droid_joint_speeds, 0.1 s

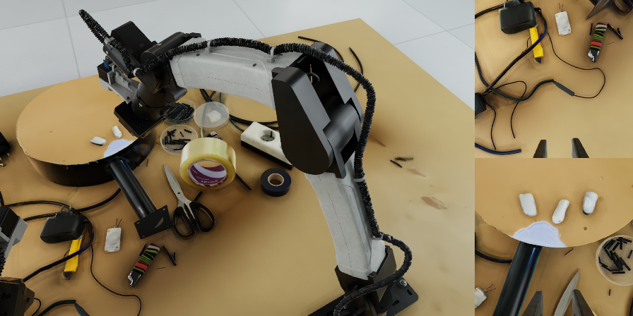R joints 24 118 104 -45 0 -1, 471 -93 155, 46 22 -86, 43 -90 0, 24. L joints -39 58 53 -55 -2 -3, 199 157 185, 41 -30 -86, -57 -82 1, 21. Camera -115 3 691, 58 -32 -75, -48 -88 1

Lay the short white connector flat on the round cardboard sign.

done
